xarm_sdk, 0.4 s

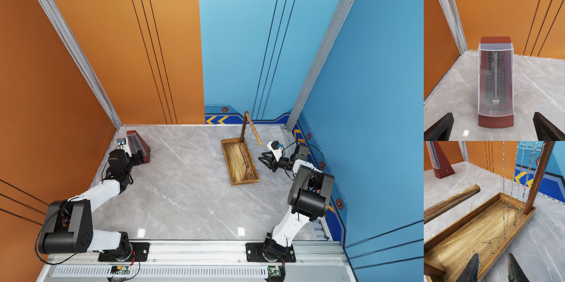R 408 -321 120, 57 75 -33, 79 -62 -5, 34. L 415 346 157, 91 19 -36, 20 -98 -1, 92. Camera -125 -70 881, 64 1 -77, 0 -100 -1
right.set_servo_cartesian([407.7, -320.6, 119.8, -171.4, -70.4, 43.8])
right.set_gripper_position(307)
left.set_servo_cartesian([415.1, 346.1, 156.7, -178.4, -68.9, 10.1])
left.set_gripper_position(838)

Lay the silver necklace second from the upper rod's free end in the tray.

right.set_servo_cartesian([443.4, -320.2, 194.6, -134.9, -70.7, 11.0])
right.set_gripper_position(310)
left.set_servo_cartesian([415.2, 346.1, 156.8, -178.4, -69.0, 10.1])
left.set_gripper_position(850)
